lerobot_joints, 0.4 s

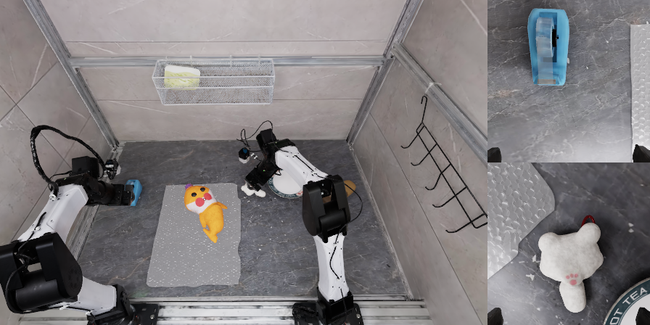R joints 20 123 104 -54 -11 -30, 449 -108 99, 21 28 -94, 79 -62 -1, 93. L joints 16 85 64 -45 7 14, 342 382 141, 42 0 -91, 1 -100 1, 92. Camera -125 -56 881, 65 0 -76, 0 -100 0
{"right_j1.pos": 20.3, "right_j2.pos": 123.3, "right_j3.pos": 104.3, "right_j4.pos": -53.9, "right_j5.pos": -10.7, "right_j6.pos": -30.5, "right_grip.pos": 98, "left_j1.pos": 16.1, "left_j2.pos": 84.9, "left_j3.pos": 63.8, "left_j4.pos": -44.7, "left_j5.pos": 6.6, "left_j6.pos": 13.9, "left_grip.pos": 98}

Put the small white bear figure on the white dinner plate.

{"right_j1.pos": 21.1, "right_j2.pos": 130.6, "right_j3.pos": 106.3, "right_j4.pos": -49.1, "right_j5.pos": -12.3, "right_j6.pos": -34.9, "right_grip.pos": 100, "left_j1.pos": 16.1, "left_j2.pos": 84.9, "left_j3.pos": 63.8, "left_j4.pos": -44.7, "left_j5.pos": 6.6, "left_j6.pos": 13.9, "left_grip.pos": 99}
